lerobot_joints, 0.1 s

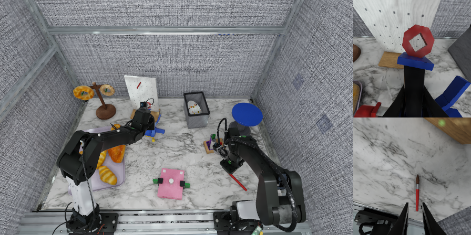R joints 3 78 46 -57 3 -33, 210 -302 63, 1 -6 -100, 59 -80 6, 25. L joints -28 110 67 7 -19 -17, 481 107 110, 82 -7 -57, -5 -100 5, 25. Camera -128 -44 878, 63 -1 -78, -1 -100 0
{"right_j1.pos": 3.2, "right_j2.pos": 77.9, "right_j3.pos": 46.5, "right_j4.pos": -57.4, "right_j5.pos": 3.3, "right_j6.pos": -33.2, "right_grip.pos": 27, "left_j1.pos": -28.0, "left_j2.pos": 110.2, "left_j3.pos": 66.6, "left_j4.pos": 6.8, "left_j5.pos": -19.2, "left_j6.pos": -17.1, "left_grip.pos": 27}

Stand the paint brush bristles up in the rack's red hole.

{"right_j1.pos": 0.4, "right_j2.pos": 87.7, "right_j3.pos": 53.2, "right_j4.pos": -65.0, "right_j5.pos": 4.0, "right_j6.pos": -37.1, "right_grip.pos": 28, "left_j1.pos": -26.1, "left_j2.pos": 108.3, "left_j3.pos": 59.7, "left_j4.pos": 30.0, "left_j5.pos": -18.7, "left_j6.pos": -10.3, "left_grip.pos": 0}
